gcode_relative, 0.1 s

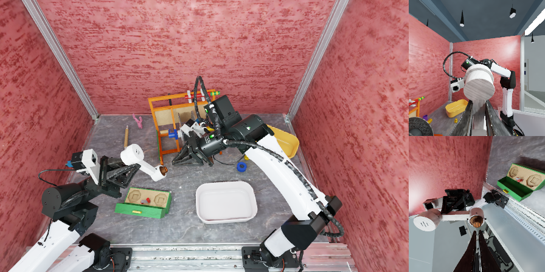R 178 13 391, -21 87 -45, 7 -44 -89, 5. L 148 112 432, 22 -86 45, -97 -23 3, 18. Camera -131 -60 883, 63 -1 -77, -1 -100 0

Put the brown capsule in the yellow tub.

T1 G91 G1 X-0.2 Y0.5 Z0.0 A0.0 B0.0 C0.0 S4.2
T2 G91 G1 X0.0 Y0.0 Z0.0 A0.0 B0.0 C0.0 S2.9
